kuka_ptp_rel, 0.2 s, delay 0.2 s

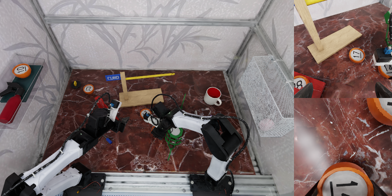R joints 41 103 60 -31 -6 -18, 261 -53 27, 13 25 -96, 86 -51 -2, 68. L joints -31 53 31 -8 -1 -1, 276 142 181, 75 -43 -50, -50 -87 1, 87. Camera -146 6 945, 57 0 -82, 2 -100 1

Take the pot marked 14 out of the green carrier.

R: PTP_REL {A1 -0.06, A2 -0.05, A3 -0.01, A4 0.03, A5 -0.02, A6 -0.01}
R: GRIP(57.7)
L: GRIP(88.3)
